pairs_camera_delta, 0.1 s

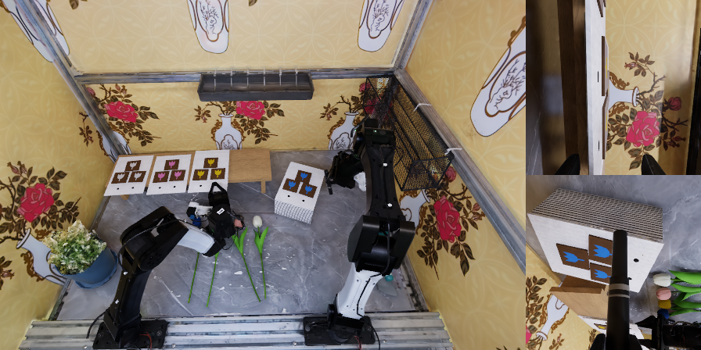R 214 14 815, -34 37 87, -27 84 -46, 15. L -174 52 946, -31 -72 62, -2 -65 -76, 45. Camera 878, -2 -64 -76

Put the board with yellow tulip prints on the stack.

R: position x=+0 y=+0 z=+0 rotation rx=-0.1 ry=+0.0 rz=+0.0 grip=-15 | L: position x=+4 y=+5 z=+8 rotation rx=-0.7 ry=+0.1 rz=+1.4 grip=-1
